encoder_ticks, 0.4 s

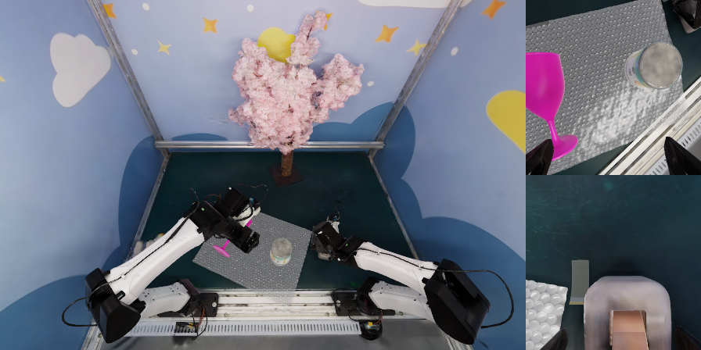R joints 40 67 24 -24 24 45, 220 -210 30, 54 -8 -84, -17 -98 -2, 88. L joints -41 69 64 -64 9 -5, 177 108 182, 18 -36 -92, -64 -75 17, 94. Camera -123 59 874, 63 -1 -77, -1 -100 1
2499,2813,2326,1774,2320,2557,88,1579,2831,2780,1325,2152,1987,94

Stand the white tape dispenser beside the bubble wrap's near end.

2580,2716,2408,1499,2367,2661,88,1579,2831,2780,1325,2152,1987,95
